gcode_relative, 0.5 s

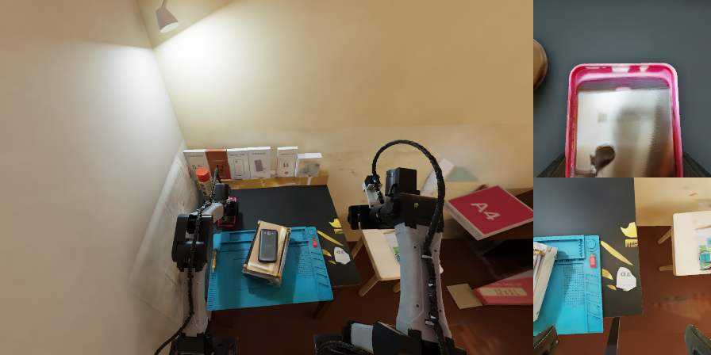R 282 -276 322, 48 1 -88, 1 -100 0, 93. L 549 209 15, 56 2 -83, 3 -100 -1, 78. Camera -83 23 899, 69 -1 -73, -2 -100 -1

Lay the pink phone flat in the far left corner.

T2 G91 G1 X0.6 Y-0.4 Z0.2 A-0.1 B0.4 C0.2 S93.2
